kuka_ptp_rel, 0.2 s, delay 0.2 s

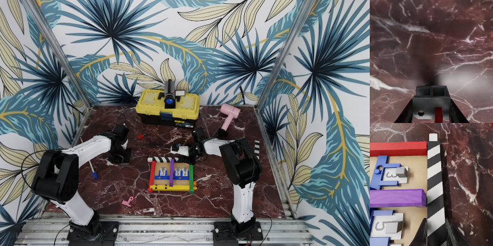R joints 23 114 63 -16 -40 -58, 330 -47 27, 1 70 -71, 100 -2 0, 22. L joints -14 99 61 -45 -3 -15, 312 238 44, 12 3 -99, 2 -100 -2, 42. Camera -109 -63 898, 62 -1 -79, 0 -100 2

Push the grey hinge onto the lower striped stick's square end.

R: GRIP(9.5)
L: PTP_REL {A1 0.08, A2 0.82, A3 0.96, A4 -0.26, A5 1.16, A6 8.04}
L: GRIP(30.8)
